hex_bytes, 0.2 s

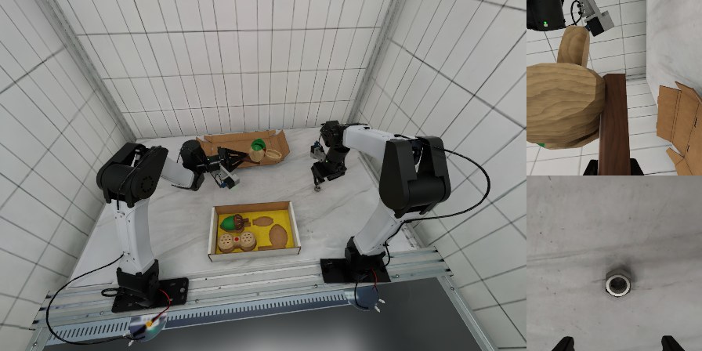R 230 599 502, -5 99 11, 93 0 36, 56. L -76 532 559, 95 2 31, -6 99 13, 17. Camera 675, 0 75 66, 100 0 0

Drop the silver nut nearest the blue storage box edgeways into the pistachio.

80E80086B7FD80581B7B97F87FC802800800800F9C
